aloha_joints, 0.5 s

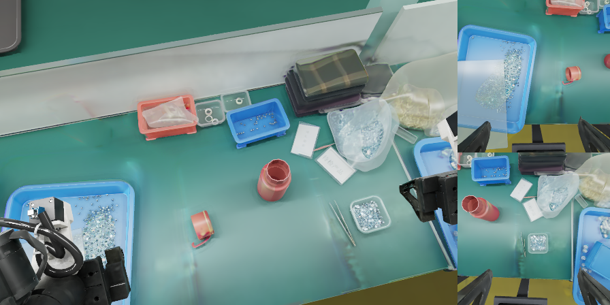R joints -12 78 100 -84 -6 -11, 279 -274 309, 48 0 -88, 1 -100 0, 92. L joints 12 77 98 -85 7 10, 274 270 303, 46 -2 -89, 0 -100 2, 92. Camera 192 77 810, 38 -8 -92, -21 -98 0
[0.215, 1.345, 1.714, -1.479, 0.126, 0.183, 1.00, -0.218, 1.359, 1.742, -1.470, -0.097, -0.201, 1.00]

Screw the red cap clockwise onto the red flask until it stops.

[0.237, 1.348, 1.521, -1.322, 0.302, 0.443, 1.00, -0.218, 1.359, 1.741, -1.470, -0.097, -0.201, 1.00]
